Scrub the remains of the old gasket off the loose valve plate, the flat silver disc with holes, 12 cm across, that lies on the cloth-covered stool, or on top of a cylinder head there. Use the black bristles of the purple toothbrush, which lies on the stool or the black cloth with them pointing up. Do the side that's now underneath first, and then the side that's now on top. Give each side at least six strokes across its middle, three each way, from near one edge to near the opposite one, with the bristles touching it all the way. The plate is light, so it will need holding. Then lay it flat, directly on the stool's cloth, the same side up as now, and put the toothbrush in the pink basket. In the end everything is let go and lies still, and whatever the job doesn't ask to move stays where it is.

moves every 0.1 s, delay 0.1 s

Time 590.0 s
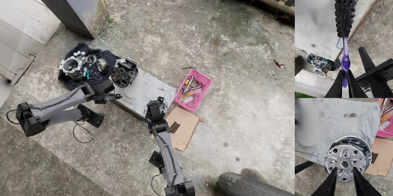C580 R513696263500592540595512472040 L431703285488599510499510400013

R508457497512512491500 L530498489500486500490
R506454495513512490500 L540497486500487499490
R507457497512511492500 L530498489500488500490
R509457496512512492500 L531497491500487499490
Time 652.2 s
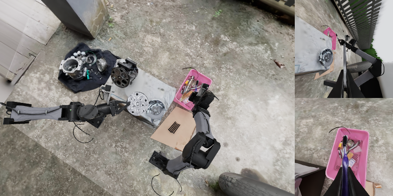C580 R592718299521574564592506462014 L479656270590532531539410479007

R526534527500520493490 L486539517494477507495
R524537524501516494490 L487539519494478506495
R522538523502512494490 L487541521494478506495
R520539521503509494490 L487543522494478506495
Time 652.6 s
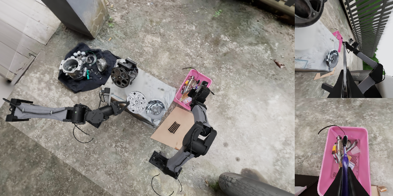C580 R596729305529576559588503452014 L477666272582539541545411493007

R516527517503507494490 L490542523495480505495
R512514512504506494490 L493541524495481504495
R510501510504506494490 L496538524496483502495
R510497511505506494490 L497525521498486500495
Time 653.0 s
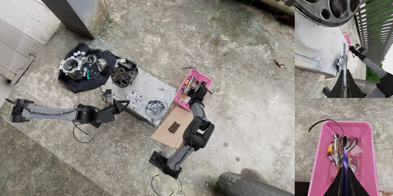C580 R598738307530577557587503451014 L475682276572549549553415508007

R509498510504506494490 L499518520499488499495
R509499510504505494490 L501514518500490499495
R507500508503504495490 L501516518501491500495
R504503504502503496490 L499517516501493502495
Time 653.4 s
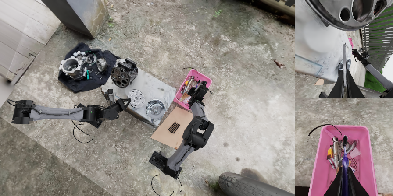C580 R600736309534574558586501448014 L476688280567552553552416516007

R502503501501502498490 L498513514501494501495
L499510512501495501495
L499511510501495502495
L498513510501496503495
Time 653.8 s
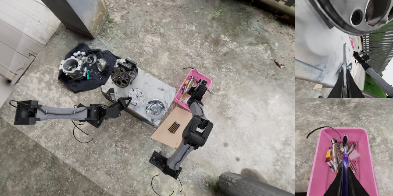C580 R601736310538572558584500446014 L477692283565552555551416520007

R499502498 L497513510501496503495
R499502498 L497512510501496502495
R499502498 L497510507501497502495
R499502498 L496508506501498503495
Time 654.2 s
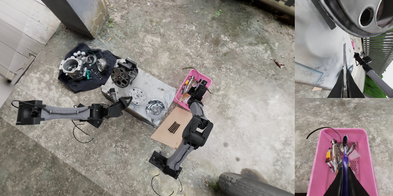C580 R601736310538572558584500446014 L477694284564553556551416521007

R499502498 L496506506501498503495
R499502498 L495506506501498503495
R499502498 L495505506502498503495
R499502498 L495505505502498503495
